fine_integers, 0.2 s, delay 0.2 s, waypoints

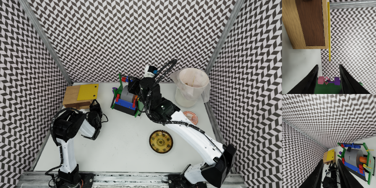R 368 -20 419, 88 44 -17, 22 -70 -68, 35. L 457 268 96, 96 26 -5, 6 -2 100, 52. Camera -103 -68 887, 63 2 -78, 1 -100 -1
36819,-1958,41854,-19358,3002,-13521,3460,45667,26765,9609,11334,14304,14006,5164

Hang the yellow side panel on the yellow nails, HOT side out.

36812,-1986,41742,-19388,2946,-13566,3578,46342,27722,9670,10254,14626,14517,5171
